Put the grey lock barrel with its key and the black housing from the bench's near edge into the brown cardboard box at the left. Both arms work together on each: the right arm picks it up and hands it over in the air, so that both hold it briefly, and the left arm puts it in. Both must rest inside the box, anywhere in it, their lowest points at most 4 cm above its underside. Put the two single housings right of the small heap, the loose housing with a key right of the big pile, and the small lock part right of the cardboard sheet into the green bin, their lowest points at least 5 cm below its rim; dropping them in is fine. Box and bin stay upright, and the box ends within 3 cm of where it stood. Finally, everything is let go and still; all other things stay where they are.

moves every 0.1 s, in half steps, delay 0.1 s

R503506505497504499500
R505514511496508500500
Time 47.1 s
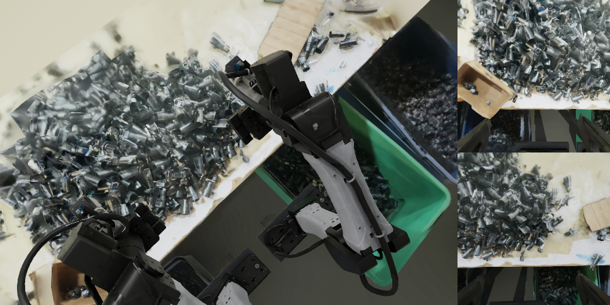C578 R509672309468587537573498568092 L446673248467588535572499570092

R514532522490520498495
R520546535486532498495
R524556546482542500493
R527560549481546498495
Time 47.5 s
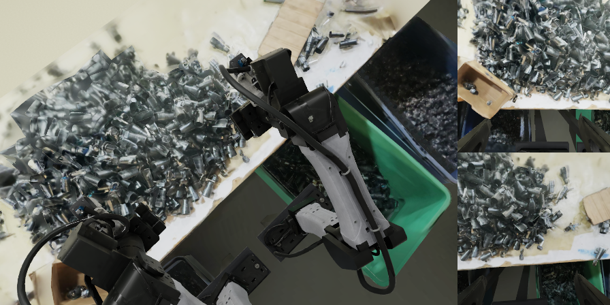C578 R512677312472589535579501561086 L446673248467588535572499570092

R530562550479548499494
R530562550481550498500
R530562550481550498494
R530562550481550498495
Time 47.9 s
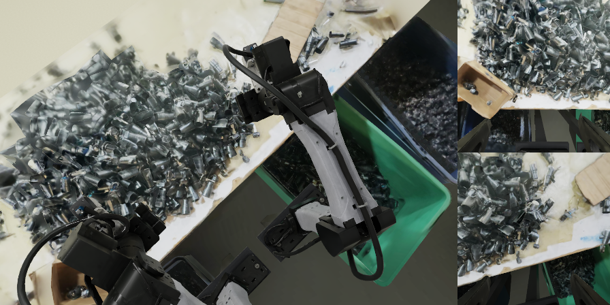C578 R516687319481594530591505541078 L446673248467588535572499570092

R531562552481550498494
R530564550481550498500
R530564550481550498494
R530564550481550498495
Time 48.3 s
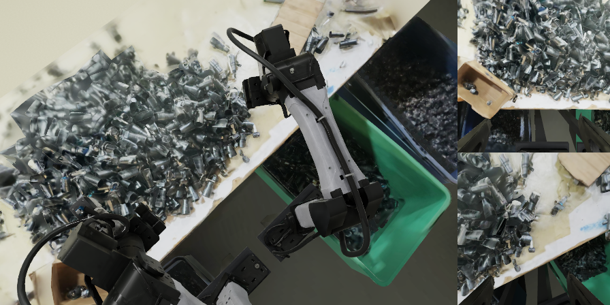C578 R520698327489597522598507517071 L446673248467588535572499570092

R530564550480552497493
R531560552483552497495
R529552557486552498494
R528544564490552498500
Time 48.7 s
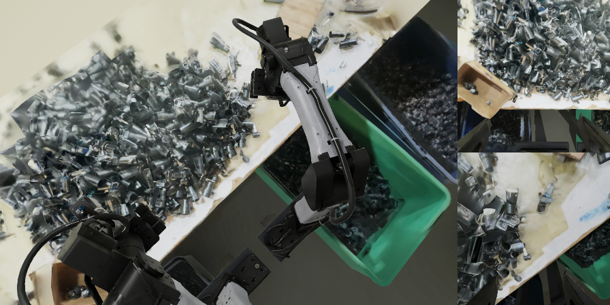C578 R525711332496600509600504491062 L446673248467588535572499570092

R527544565492550497494
R525548561489548497500
R521550554492540497500
R517546547496532497500
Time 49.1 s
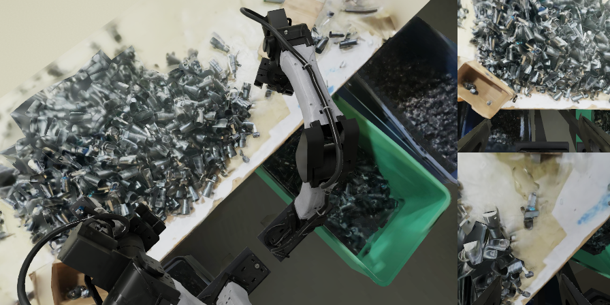C578 R529721340499600500595500468055 L446673248467588535572499570092

R512530537501522497500
R507522535504514500500
R503520532506510499500
R502522530506506499500
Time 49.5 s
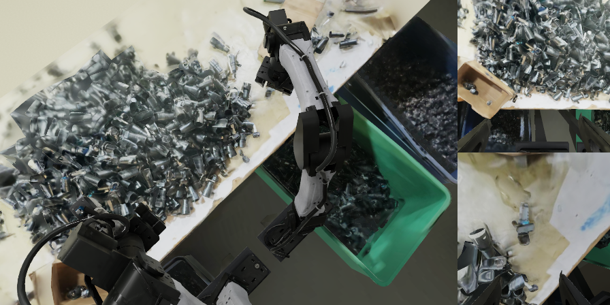C578 R531728343500600496591498459055 L446673248467588535572499570092

R503524523504506498500
R505524518
R504518512
R505520509
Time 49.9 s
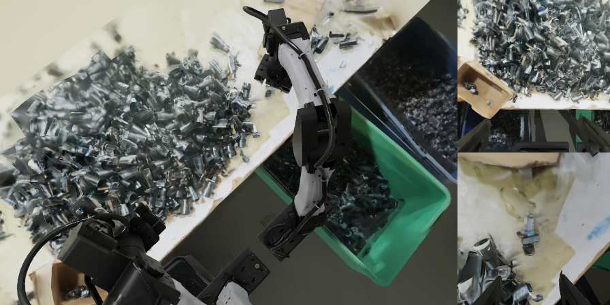C578 R530730346500600498590500457055 L446673248467588535572499570092

R506522508
R506528508
R505530506
R507524505
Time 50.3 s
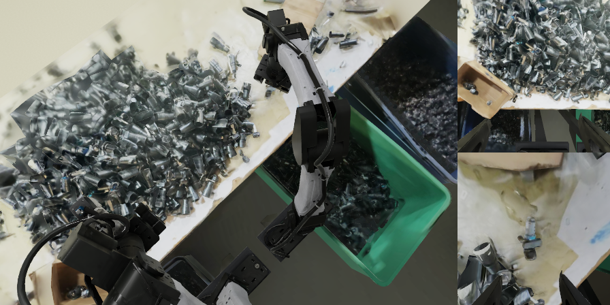C578 R530732347499600499590500457055 L446673248467588535572499570092

R506516504
R506512504
R506512504
R506512504
R506510504
R507510505
R507510505
R505510506
R505510506
R507510505
R507510505
R505510506
R509520518
R514532531
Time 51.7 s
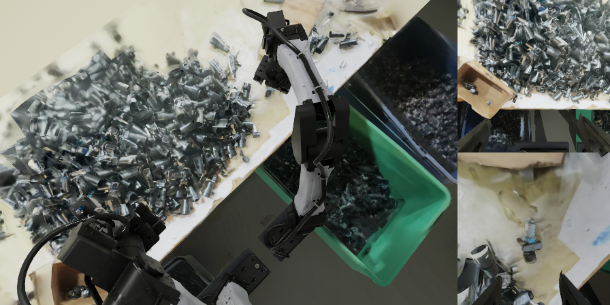C578 R530733347500600498590500457055 L446673248467588535572499570092

R513548534
R510546533
R508532525
R506530512
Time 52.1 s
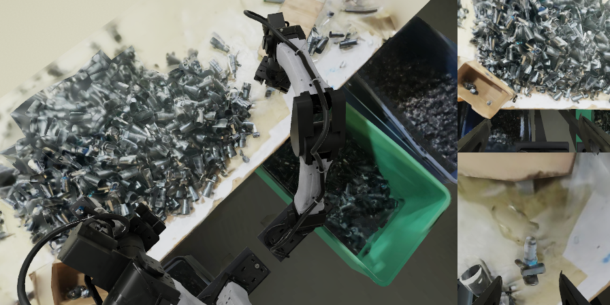C578 R531740350500600498590499456055 L446673248467588535572499570092

R509536504
R509540500
R509534500
R510528502
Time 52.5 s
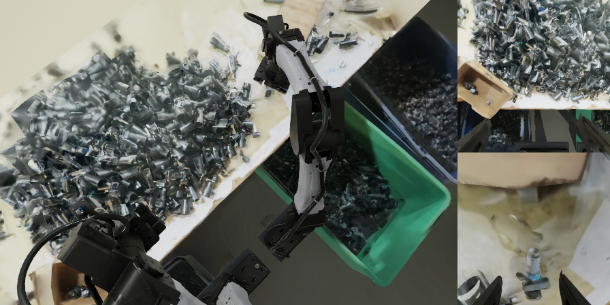C578 R531744351499600499590500456055 L446673248467588535572499570092

R508526503
R510522502
R509520500
R508516503499500498494
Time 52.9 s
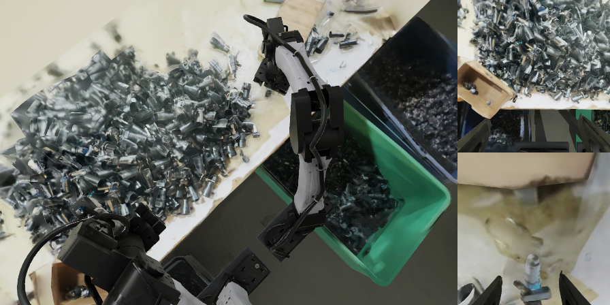C578 R531746351500600499590500456055 L446673248467588535572499570092

R508514503499500498494
R508514503499500498489
R508514503499500498489
R508514503499500498489
